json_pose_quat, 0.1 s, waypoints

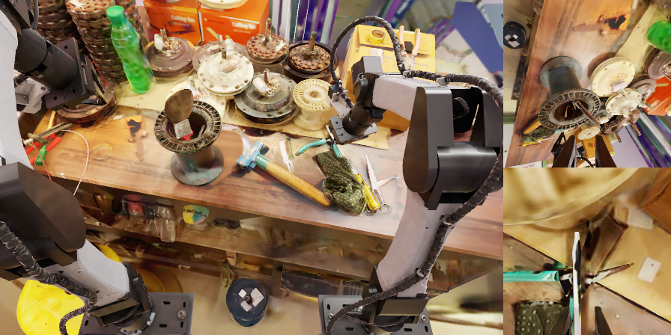R 415 -214 38, 26 8 -96, 34 -94 1, 22. L 311 284 281, 38 -19 -91, 90 30 31, 18. Camera -102 11 686, 55 0 -84, 1 -100 1
{"right": {"position": [0.415, -0.214, 0.038], "rotation": [0.019, -0.975, -0.171, -0.139], "gripper": 0.022}, "left": {"position": [0.311, 0.284, 0.281], "rotation": [0.214, 0.592, 0.776, 0.038], "gripper": 0.018}}

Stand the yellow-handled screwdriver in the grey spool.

{"right": {"position": [0.413, -0.211, 0.027], "rotation": [0.022, -0.975, -0.172, -0.136]}, "left": {"position": [0.310, 0.283, 0.281], "rotation": [0.216, 0.592, 0.775, 0.040]}}
